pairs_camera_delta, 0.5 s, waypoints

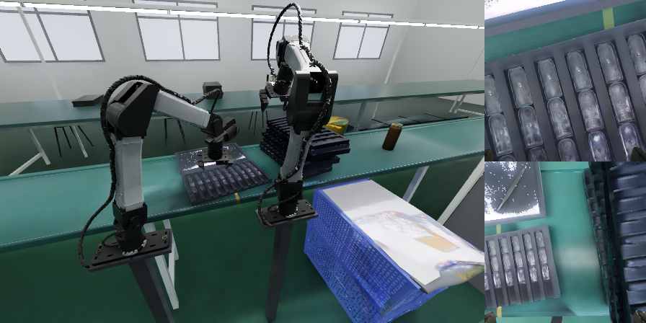R 129 -215 785, -14 55 82, 96 -12 25, 93. L -116 23 818, -12 58 81, 98 -5 18, 92. Camera 509, 0 -87 -50

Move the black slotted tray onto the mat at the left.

L: position x=-16 y=+26 z=-78 rotation rx=+0.4 ry=-11.4 rz=-7.5 grip=+1
